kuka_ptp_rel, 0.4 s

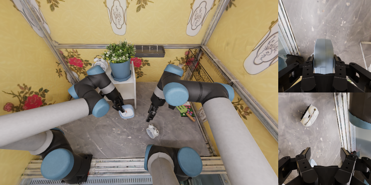R joints -188 -122 125 -75 -74 -262, 214 -129 264, -25 32 -91, -90 26 34, 65. L joints -225 -101 128 -126 -118 -140, 297 32 217, -24 -42 -88, 97 -2 -25, 37. Camera -65 -63 799, 65 -2 -76, -2 -100 1

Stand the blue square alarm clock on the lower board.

R: PTP_REL {A1 3.87, A2 12.90, A3 -1.09, A4 -13.44, A5 13.65, A6 -9.78}
R: GRIP(64.8)
L: GRIP(0.0)
